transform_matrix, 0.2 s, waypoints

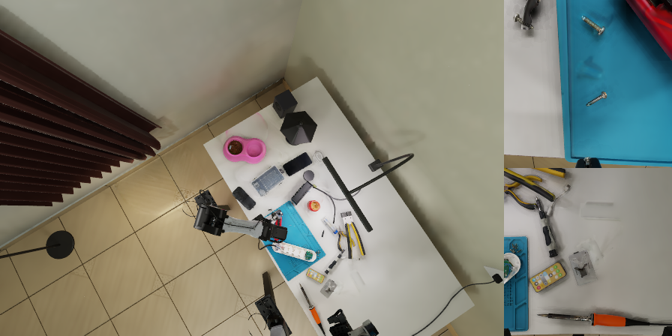R 274 -343 309, 47 2 -88, 1 -100 -1, 95. L 181 112 45, -4 3 -100, 6 -100 -3, 4. Camera 207 216 1360, 7 12 -99, 85 -52 -1
right matrix: 0.883 0.010 0.470 0.274 0.002 -1.000 0.016 -0.343 0.470 -0.014 -0.883 0.309; gripper: 0.095
left matrix: 0.998 0.056 -0.040 0.181 0.057 -0.998 0.030 0.112 -0.038 -0.033 -0.999 0.045; gripper: 0.004

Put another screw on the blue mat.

right matrix: 0.883 0.010 0.470 0.273 0.002 -1.000 0.017 -0.343 0.470 -0.014 -0.883 0.309
left matrix: 0.998 0.065 -0.005 0.188 0.065 -0.998 0.006 0.106 -0.004 -0.007 -1.000 0.038; gripper: 0.001
